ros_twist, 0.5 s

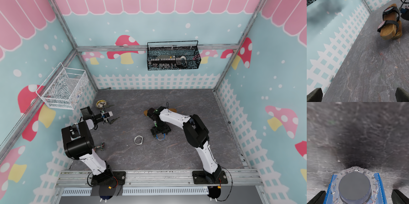R 265 -21 19, -17 -6 -98, 37 -93 -1, 86. L 392 305 141, 55 -82 -15, -71 -36 -61, 92. Camera -112 34 888, 62 0 -78, -1 -100 0

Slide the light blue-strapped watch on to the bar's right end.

right_twist: {linear: {x: 0.000, y: 0.001, z: 0.002}, angular: {x: 0.00, y: 0.00, z: 0.00}}
right_gripper: {position: 0.074}
left_twist: {linear: {x: 0.000, y: 0.000, z: 0.000}, angular: {x: 0.00, y: 0.00, z: 0.00}}
left_gripper: {position: 0.094}
